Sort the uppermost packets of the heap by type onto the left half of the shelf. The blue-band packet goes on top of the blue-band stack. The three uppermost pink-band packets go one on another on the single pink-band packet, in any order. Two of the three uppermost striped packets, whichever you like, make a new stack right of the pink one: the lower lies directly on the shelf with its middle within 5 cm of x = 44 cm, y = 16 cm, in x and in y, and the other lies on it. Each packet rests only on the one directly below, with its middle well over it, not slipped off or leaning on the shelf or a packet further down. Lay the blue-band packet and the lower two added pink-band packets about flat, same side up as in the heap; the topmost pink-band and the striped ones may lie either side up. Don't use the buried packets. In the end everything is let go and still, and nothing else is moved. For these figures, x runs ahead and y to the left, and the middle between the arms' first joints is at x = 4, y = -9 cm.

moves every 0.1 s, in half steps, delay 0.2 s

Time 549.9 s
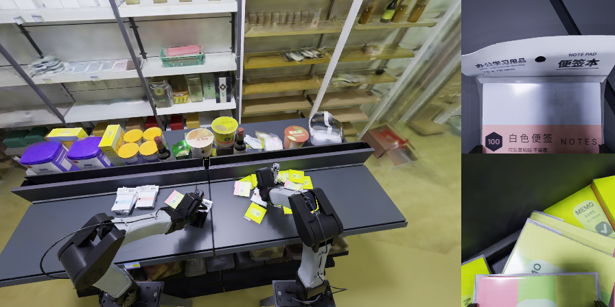C550 R553706376534565568590497457076 L462712335516587546594501465076

R499492504 L505490506
R498484510 L509480511
R499460509 L500456514
R496434509 L490434515
R498418506 L483418517508500496490
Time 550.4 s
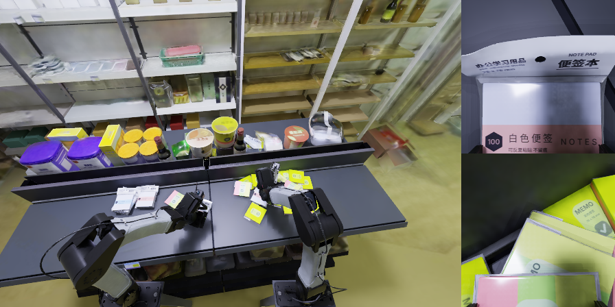C550 R554706375534566567590496457076 L462711335515589544594502465076

R497400508511500505490 L488402524513500492490
R496404512514500505490 L501406530517502490490
R498418510514500505490 L507420529515502489490
R497442508510500502490 L510442524514502490490
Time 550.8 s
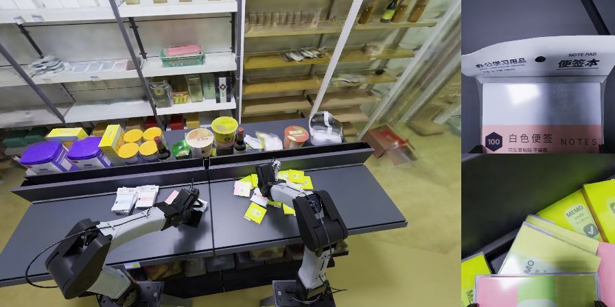C550 R554700374535568564590494458076 L456706333511591540594503466076

R498456506508500503490 L513452524513502492490
R497460508508500503490 L514456522513502492490
R496458509510500502490 L514456522513502492490
R498458510510500502490 L514456522513502492490
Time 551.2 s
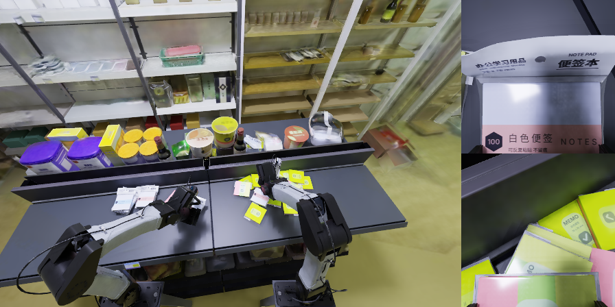C550 R554696374535568565590494458076 L455702334512590541594503466076

R498458510510500502490 L513456524513500492490
R496464509509500501490 L512462521510500492490
R498476506 L508476513506500495490
R500492500 L504492505
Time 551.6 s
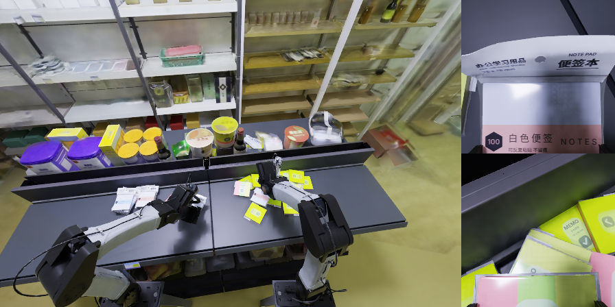C550 R554693375534566567591496458076 L457699335514589544594502466076

hold
hold
hold
R488498496500496500490 L493494503
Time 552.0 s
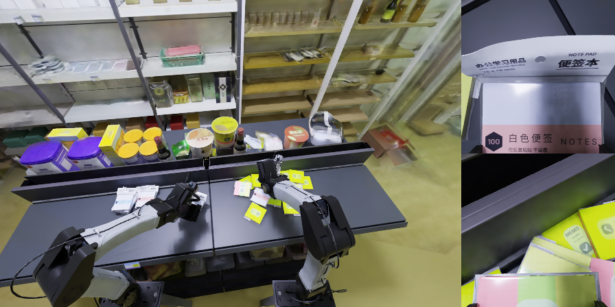C550 R553691376533566568591498458076 L457697336516588546594501466076

R476492493498490499490 L488490504500496500490
R455488488497480501490 L478482504500494500490
R433484485497468501490 L472478505502492501490
R415488482494464501490 L463476508502490501490
R408500478493462500490 L457476509500488500490
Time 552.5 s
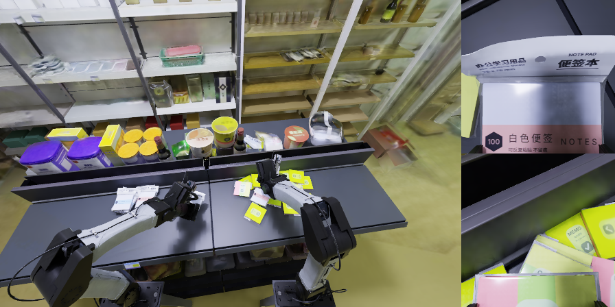C550 R551689375531565569592497462076 L455696337515588546595501468076

R407508477493466500490 L450480509500488500490
R407508477494468501490 L450484509500488500490
R409506476494466501490 L449490506500490500490
R408506478494466501490 L449496506500492500490
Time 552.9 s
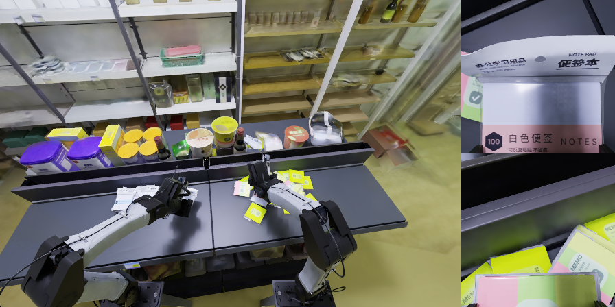C550 R537687372519566572598495479076 L447692339511587547597501475076

R408504478494464501490 L449502503499494502490
R406502478494464501490 L447510500496494502490
R404504480494464501490 L446514497494494501490
R404506480494462501490 L444518493493494503490
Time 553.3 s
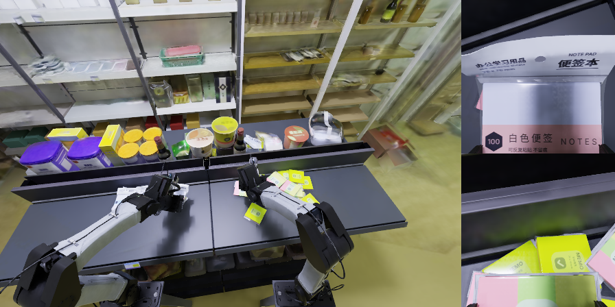C550 R524687369507568573600495495076 L438689342509586550598501482076

R404512480493462500490 L445520491492494502490
R406520478490462498490 L446524490492496502490
R404526477490462498490 L448526488492496502490
R403534474488462496490 L449526489492496502490
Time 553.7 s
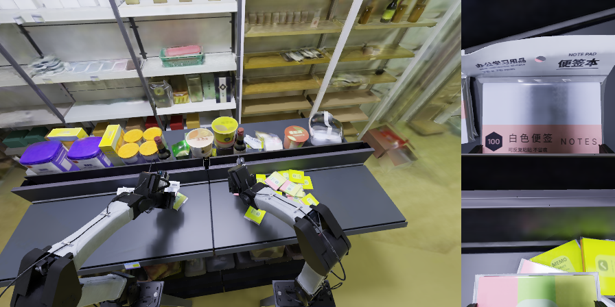C550 R510684366494568573599495513076 L428687345506586551599501488076

R405536473488462496490 L449526489492496502490
R402534473488462496490 L451526490493494500490
R402532473488462496490 L451528490493492500490
R402532473488460496490 L452530491493492500490
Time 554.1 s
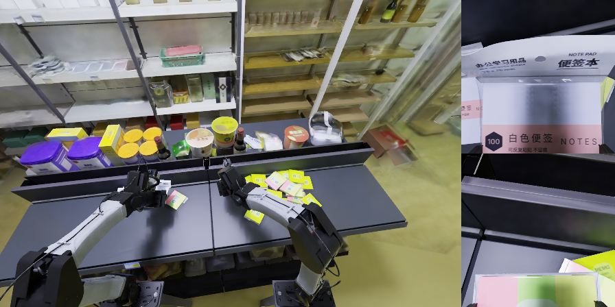C550 R497684363482569570595495530076 L419688346502586551600501494076

R403534471490460498490 L453536494491492499490
R403534471490460498490 L455544495491492499490
R402536469488460496490 L461558497488496499490
R402536469488460496490 L469572496488498499490
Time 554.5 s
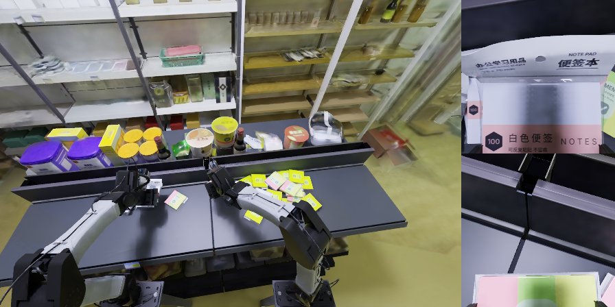C550 R483684360470571564588495546076 L409687347499585553600501501076

R402536469490460498490 L479580492487502498490
R404536467490462498490 L485580487485504497490
R403538464488462496490 L490572486485504497490
R403540464488464496490 L492566487487504498490
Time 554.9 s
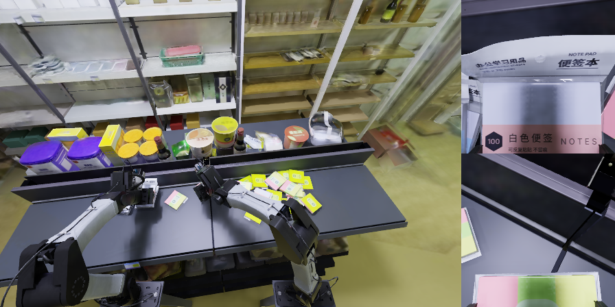C550 R469684357460572556579496561076 L403692350497584554600501504076

R409546466490464498490 L495558487487504498490
R420550468490464498490 L495556482487502498490
R433552470488468496490 L498552482488502496490
R454546475490476498490 L501548481488502496490
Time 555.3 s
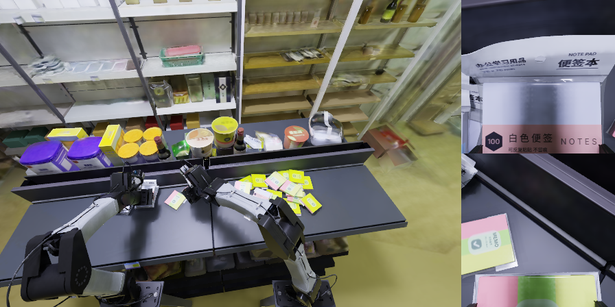C550 R456684354453574548568496573076 L400696352497585553600502503076

R460546477491478499490 L502548480488502496490
R462548478491480499490 L504546481488502496490
R462552478491480496490 L504546481488502496490
R464554475491482496490 L502546480488502496490
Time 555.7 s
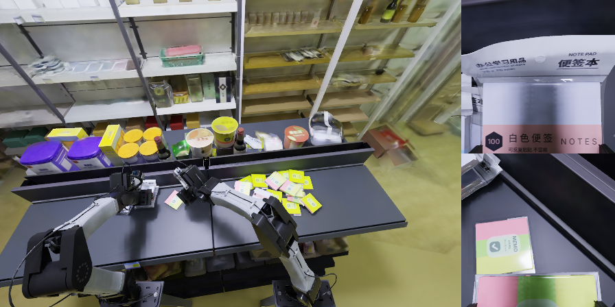C550 R451686353449574542561497579076 L399697352497585553600502503076

R466552476491482496490 L502544480488502496490
R472548478491484499490 L505544479488500496490
R473546479491486499490 L506544480488502496490
R473548479490486498490 L506544480488500496490
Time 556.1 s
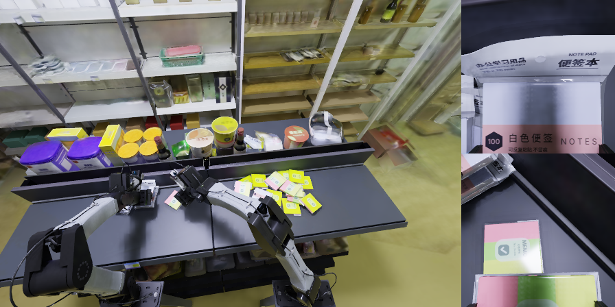C550 R447688352447575539556497583076 L398698352497585553600502502076

R472548481490486498490 L505544479488500496490
R477548481490488498490 L505542479488500496490
R482546480492490497490 L505534482490500498490
R484544481492492497490 L505524486492500497490
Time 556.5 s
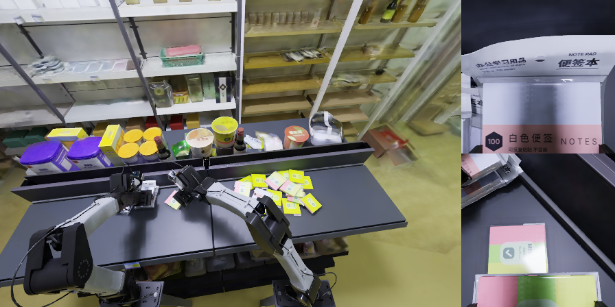C550 R445689352445575537553497585076 L398700352497585552600502502076

R485542480492492497490 L505524486492500497490
R485542483492494497490 L504520488494500498490
R485542483492494497490 L503514492
R489536485492494497490 L502506497
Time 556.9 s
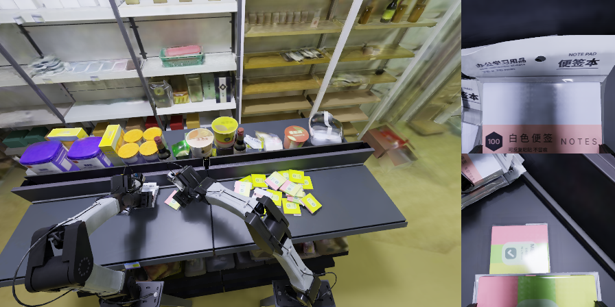C550 R445690351445575536552497585076 L399702351498587550600501502076

R492522490494496501490
R495504497
hold
hold
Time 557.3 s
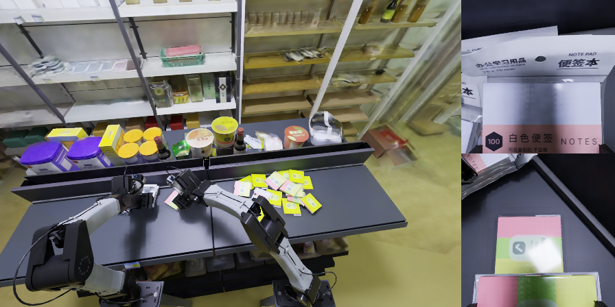C550 R443695349445577532550500587076 L399703350498587549600501502076

hold
hold
L500500500500500500514
L500500500498500499512
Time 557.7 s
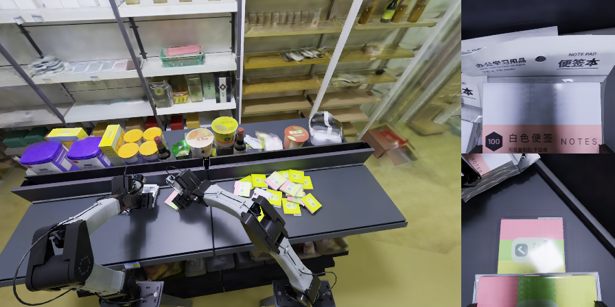C550 R443695349445577531550500587076 L399703350498587549600501502076

L500500500498500499509
hold
hold
hold
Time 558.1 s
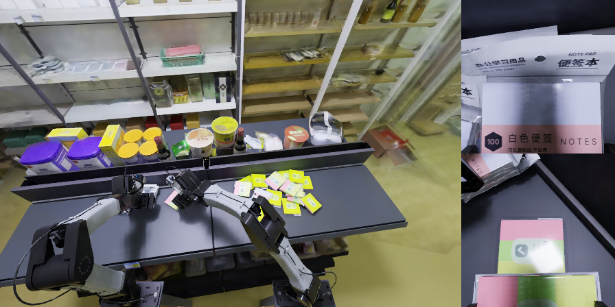C550 R443694349444577531550500587076 L399704350498587549600501502087

L499486502
L498474503
L497452508
L495432514509500501500
L493410510512500504500
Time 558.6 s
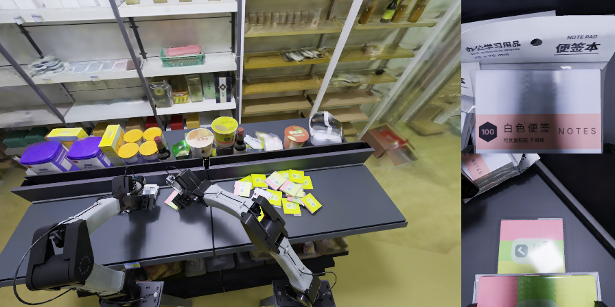C550 R443694349444577532550500587076 L399704347499590544600500502086

L490394508515500503500
R489506505 L477392498517500504500
R474508509 L464400489515500503500
R450516519 L452414479512502504500
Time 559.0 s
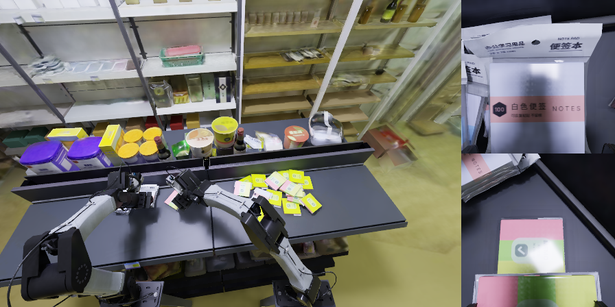C550 R443695349444577531550500587076 L399695346500590543600499502086

R431522525 L448422476514504505500
R431534522 L451430476514506505504
R441536518 L456438479514508505500
R455534515 L464444485513508506500
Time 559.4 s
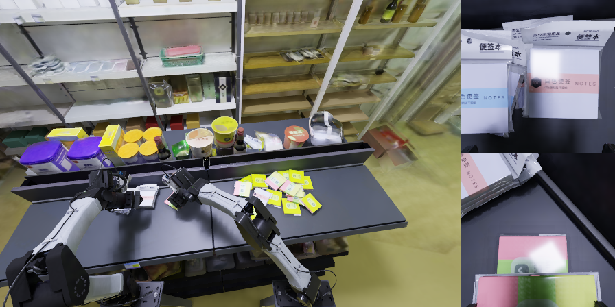C550 R436697352444577531549501587076 L391686340499590543600498506087

R470518511 L477454494511508505500
R482516509 L482456497511508505500
R487516508 L481458496511508505500
R487518508 L479458495511506505500
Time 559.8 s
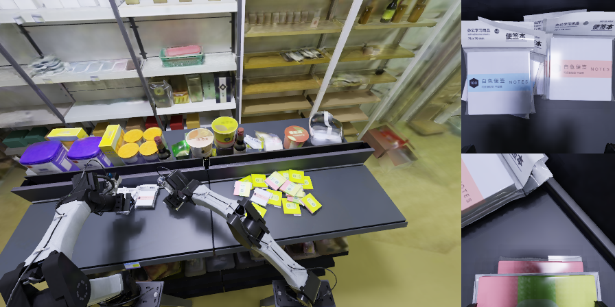C550 R430704354444578530549501587076 L386682336500590544600498505090

R485520507 L482458497513506506500
R485520507 L484458499513506506500
R485516507 L487460498511504505500
R485512507 L487462498510504507500
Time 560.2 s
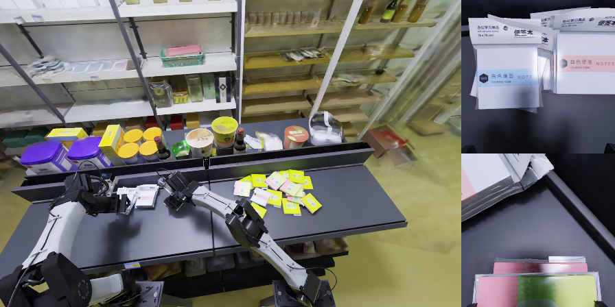C550 R430707354445578529549502587076 L384681334501590545600497504090

R485512507 L487462501510504507500
R485510507 L491464503510504507500
R488506506 L492466504510504507500
R489502505 L494468505511504505500
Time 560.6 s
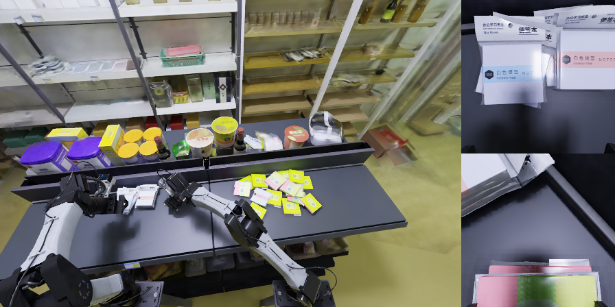C550 R429709354445578530549502587076 L382680333501589545600497503090

R489502505 L494470505511502505500
R489502505 L495470504508502506500
R489502505 L497470505508502506500
R493502503 L497474505508502506500
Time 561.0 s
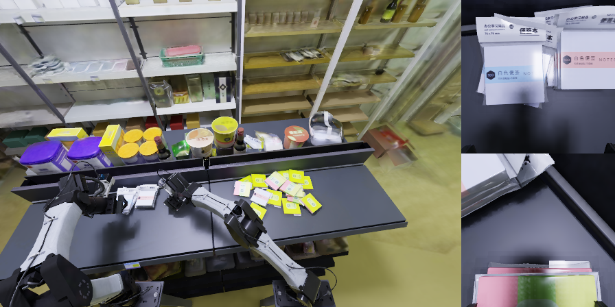C550 R429709355444577530549501587076 L382679333501589545600498503090

L496484502505502503500
L497494501
hold
hold
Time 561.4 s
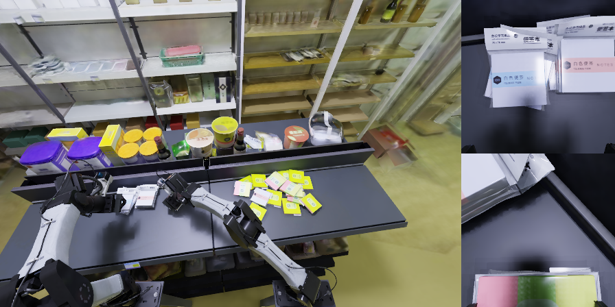C550 R428710355444577531549501587076 L381676334499587548600500502090

hold
R501500498501500498518
R501500498501500498518
R501500498500500500515
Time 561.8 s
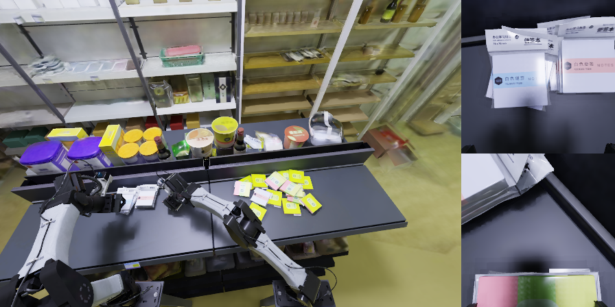C550 R428710355444577531550501587076 L381675334499587549600500502090

hold
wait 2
R496492502
R491482506
R493460507504500505500
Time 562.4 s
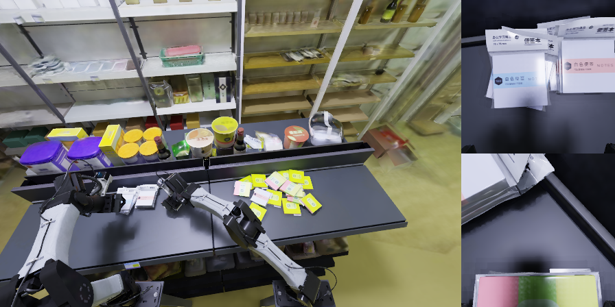C550 R428710355445577531550500587092 L381675334499587549600500502090

R497450505508500510500
R511436495508500513500
R525410488508500513500
R541384487506500512500
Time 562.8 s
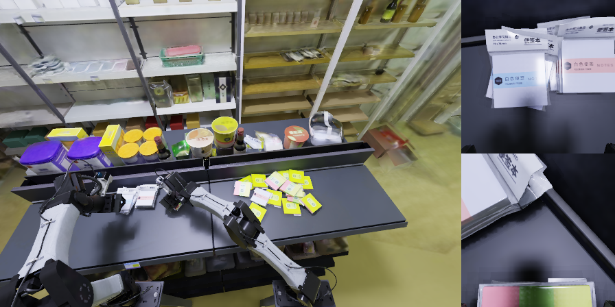C550 R427708356443576533550500587092 L381675334499587549600500502090

R551374487506500509500
R563390483504500505500
R575414486
R586434489500500500500
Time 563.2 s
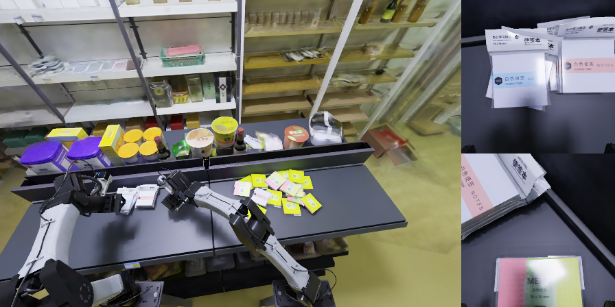C550 R432697352441574534550500587092 L381675334499587549600500502090

R587442490499498497500
R585440486
R584438481500496500500
R579440477498494499500
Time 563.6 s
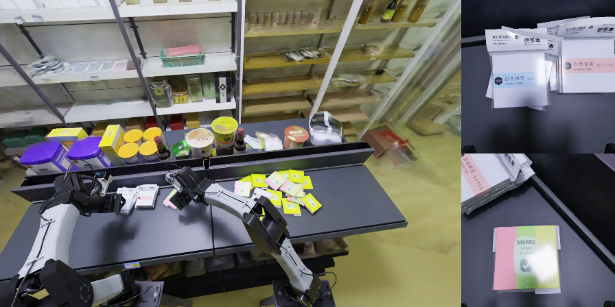C550 R444689350444575534552500586092 L381675334499587549600500502090

R571446481
R560454483
R542468485
R537474485498496499500
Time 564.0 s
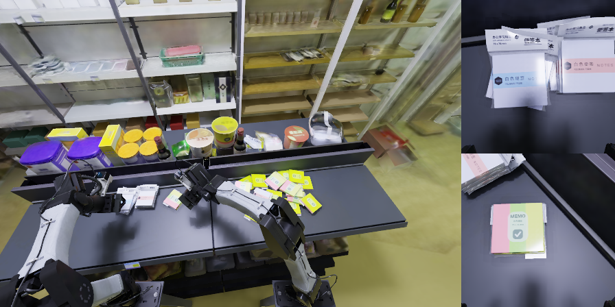C550 R455682348445576533551500586092 L381675334499587549600500502090

R537476485
R538474487
R536470491
R534472490
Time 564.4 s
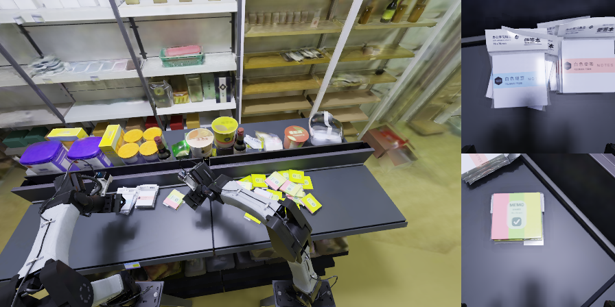C550 R459681346446577532551500586092 L381675334499587549600500502090

R530476489
R528478491
R530478489
R530478489500496500500
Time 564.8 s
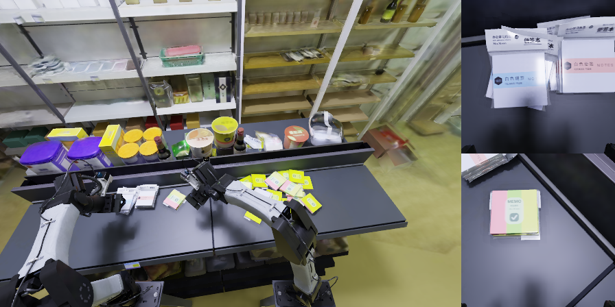C550 R462679346445577533551500586092 L381675334499587549600500502090

R524478490
R519480494
R516480494
R516480494
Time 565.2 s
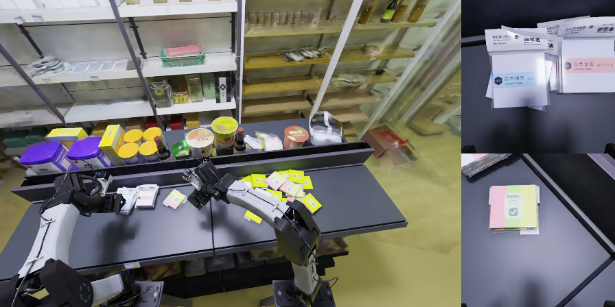C550 R464678345446578532551500586092 L381675334499587549600500502090

R516480494
R515480493
R512484496
R508492496
R503502495
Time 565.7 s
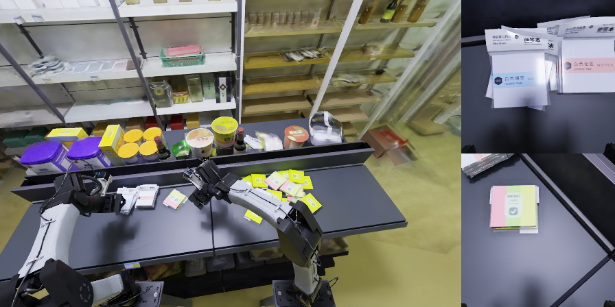C550 R465676345445577532550500586092 L381675334499587549600500502090

R502506497
R501504498
hold
hold
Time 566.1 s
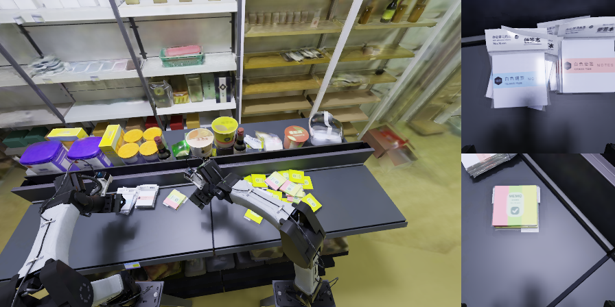C550 R466676344445577532550500587092 L381675334499587549600500502090

hold
hold
hold
hold
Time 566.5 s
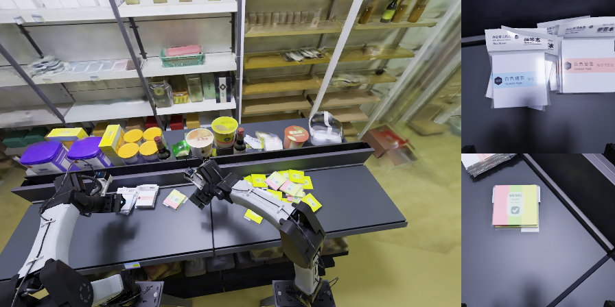C550 R466676344445577532549500587092 L381675334499587549600500502090

hold
hold
hold
hold
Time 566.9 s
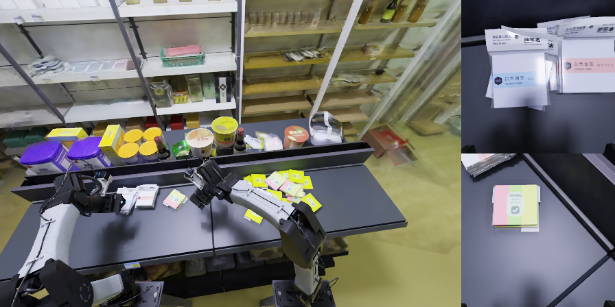C550 R466676344445577532549500587092 L381675334499587549600500502090

hold
hold
hold
hold
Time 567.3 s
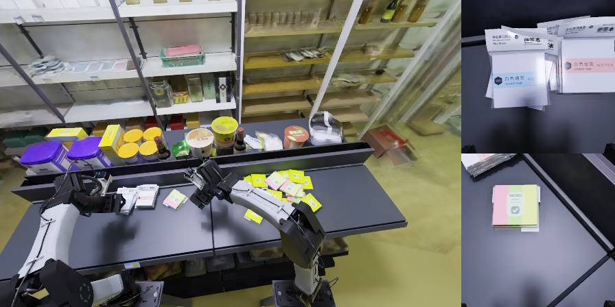C550 R466676344445577532549500587092 L381675334499587549600500502090

done
